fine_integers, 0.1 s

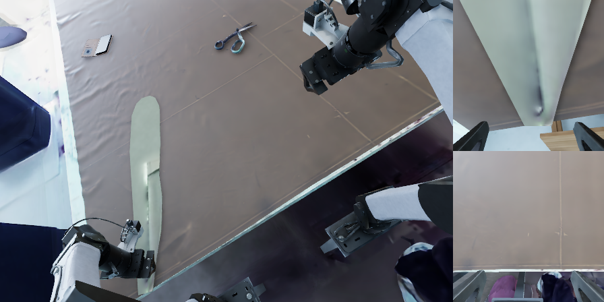R 274 -274 312, 46 -1 -89, 1 -100 1, 92. L 208 398 54, -7 16 -98, -44 -89 -11, 92. Camera 0 11 705, 52 -2 -85, -45 -86 -25
27417,-27408,31164,30424,140,7398,9200,20838,39799,5382,-29213,6707,1608,9200

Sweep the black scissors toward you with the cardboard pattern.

27416,-27408,31165,30424,139,7398,9200,20560,39621,5390,-29315,6714,1738,9200
